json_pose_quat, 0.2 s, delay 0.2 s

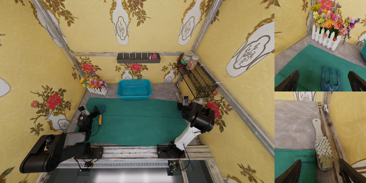R 415 -515 41, 87 -13 -47, -11 -99 8, 67. L 313 354 128, 94 27 -19, 31 -93 20, 92. Camera -60 -61 805, 64 0 -77, -1 -100 -1
{"right": {"position": [0.415, -0.515, 0.041], "rotation": [0.061, 0.858, -0.025, 0.509], "gripper": 0.067}, "left": {"position": [0.313, 0.354, 0.128], "rotation": [0.025, -0.748, -0.185, -0.636], "gripper": 0.092}}

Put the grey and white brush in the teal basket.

{"right": {"position": [0.415, -0.521, 0.047], "rotation": [0.064, 0.852, -0.014, 0.520], "gripper": 0.068}}
